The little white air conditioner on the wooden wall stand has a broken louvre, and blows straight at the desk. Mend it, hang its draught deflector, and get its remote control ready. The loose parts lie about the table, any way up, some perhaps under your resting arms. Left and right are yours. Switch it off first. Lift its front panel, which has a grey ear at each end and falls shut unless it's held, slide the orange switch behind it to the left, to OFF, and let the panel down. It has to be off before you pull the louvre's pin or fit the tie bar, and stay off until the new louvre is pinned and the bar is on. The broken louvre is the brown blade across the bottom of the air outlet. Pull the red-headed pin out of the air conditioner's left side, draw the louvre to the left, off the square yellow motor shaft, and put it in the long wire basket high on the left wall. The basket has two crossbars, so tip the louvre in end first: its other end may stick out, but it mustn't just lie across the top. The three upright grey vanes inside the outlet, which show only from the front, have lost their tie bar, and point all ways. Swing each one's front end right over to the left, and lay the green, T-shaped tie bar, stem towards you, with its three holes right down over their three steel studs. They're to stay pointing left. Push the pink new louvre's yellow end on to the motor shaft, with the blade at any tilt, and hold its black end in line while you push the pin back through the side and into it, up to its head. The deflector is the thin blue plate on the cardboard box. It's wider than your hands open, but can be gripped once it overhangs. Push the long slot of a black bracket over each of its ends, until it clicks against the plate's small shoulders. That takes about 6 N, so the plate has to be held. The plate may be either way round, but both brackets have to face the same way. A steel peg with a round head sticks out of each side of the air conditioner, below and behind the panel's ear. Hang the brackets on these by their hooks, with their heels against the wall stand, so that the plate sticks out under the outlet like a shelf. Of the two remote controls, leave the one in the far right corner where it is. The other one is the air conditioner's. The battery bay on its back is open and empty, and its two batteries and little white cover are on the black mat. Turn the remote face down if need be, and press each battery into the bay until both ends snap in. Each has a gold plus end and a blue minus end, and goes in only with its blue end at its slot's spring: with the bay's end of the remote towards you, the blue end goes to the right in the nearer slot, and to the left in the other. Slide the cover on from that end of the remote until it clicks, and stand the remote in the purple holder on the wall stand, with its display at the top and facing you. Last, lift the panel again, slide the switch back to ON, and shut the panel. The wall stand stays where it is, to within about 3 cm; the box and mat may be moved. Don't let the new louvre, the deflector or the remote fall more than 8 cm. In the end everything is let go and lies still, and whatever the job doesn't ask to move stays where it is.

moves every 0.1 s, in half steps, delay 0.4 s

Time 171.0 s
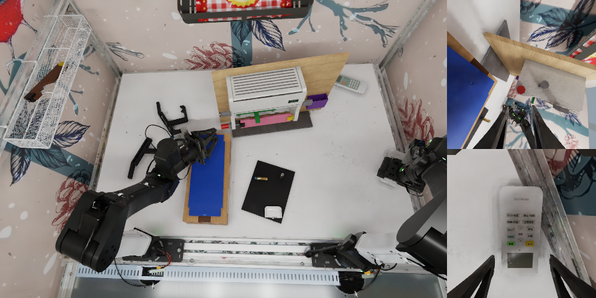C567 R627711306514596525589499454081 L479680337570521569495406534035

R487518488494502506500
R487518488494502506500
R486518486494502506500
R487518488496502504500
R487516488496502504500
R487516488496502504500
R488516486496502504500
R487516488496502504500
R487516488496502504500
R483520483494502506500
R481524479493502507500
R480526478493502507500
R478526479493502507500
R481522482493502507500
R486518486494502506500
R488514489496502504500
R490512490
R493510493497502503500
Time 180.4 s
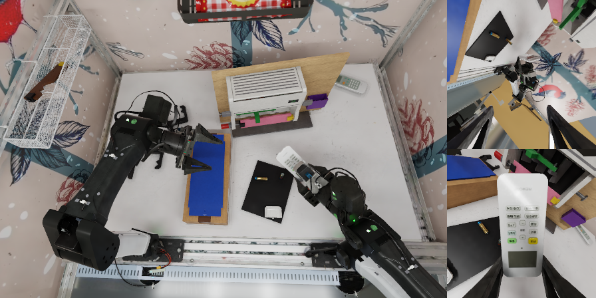C567 R544685305458550576570464562054 L482654306590542486541433562080

R423406515543476522490 L502492474486502495500
R420398515546474524490 L502492474484502496500
R424398513544476523490 L502492474484502496500
R415396511547472526490 L502492474486502495500
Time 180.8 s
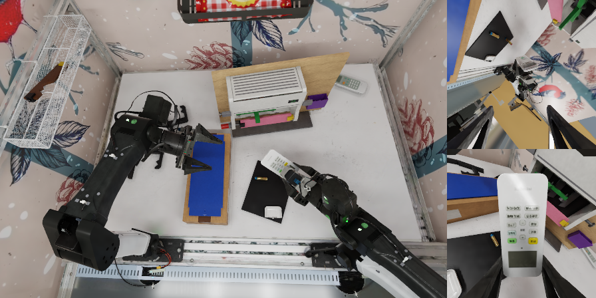C567 R532682304445542573560459569054 L482654306590542486541433562080

R411390509550470528490 L502492474484502496500
R421386510549474530490 L501492476486502495500
R424384510550474531490 L502492474486502495500
R430382513550474531490 L502492474484502496500
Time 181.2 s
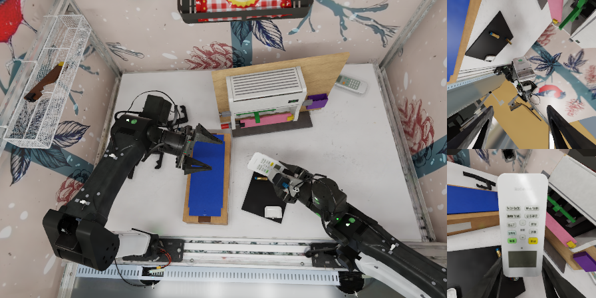C567 R522680305436535569552454572054 L482654306590542486541433562080

R435386513547476529490 L501492476484502496500
R442388514547478529490 L502492474484502496500
R448384517549480530490 L502492474486502495500
R458390515543486530490 L502492474484502496500
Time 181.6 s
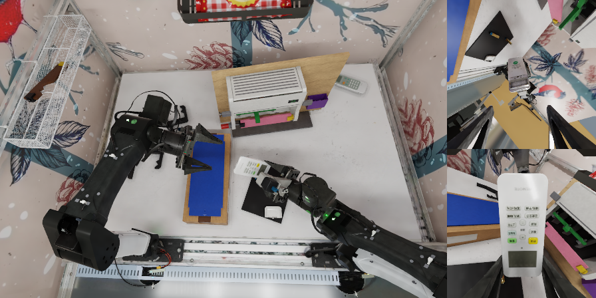C567 R512678305426525562544448573054 L482654306590542486541433562080

R464398515540488527490 L502492474484502496500
R468400514539488526490 L502492474484502496500
R475404515535492525490 L502492474484502496500
R476410513533492523490 L501492476484502496500
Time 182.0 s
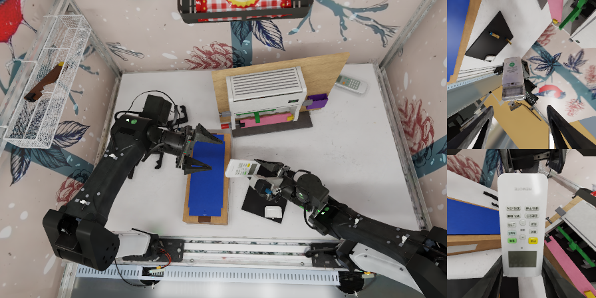C567 R506677306419518556538443573054 L482654306590542486541433562080

R479414516532494522490 L501492476487502496500
R483424515527496521490 L498492482490500496500
R489430512523498519490 L500492486490500496500
R492432509522500518490 L498492487491500497500
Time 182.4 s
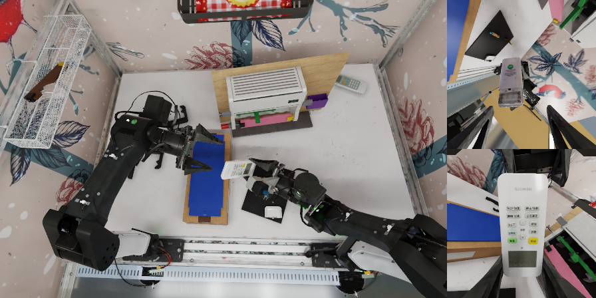C567 R503675306416512553536440571054 L482654305590541485541434563080

R492434509520500516490 L500494489491500497500
R493436510519500515490 L498494490493500496500
R493438510519500515490 L498494490493500496500
R493438510517500517490 L498494490493500496500
